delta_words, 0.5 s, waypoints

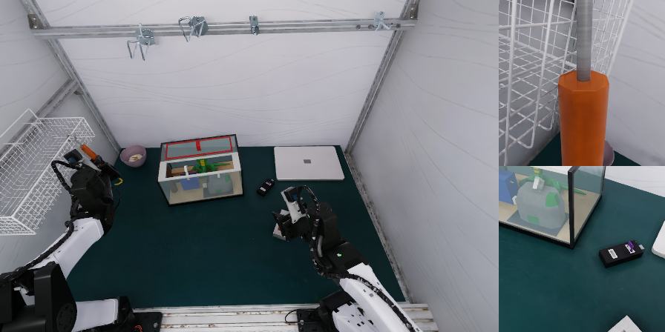R 92 654 398, -47 43 77, 85 0 52, 56. L -507 559 536, -46 1 89, 87 -20 46, 18. Camera 856, -1 74 67, 100 2 0

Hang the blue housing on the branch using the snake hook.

R right 0 open 1 L down 5 tipnear 1 open 14
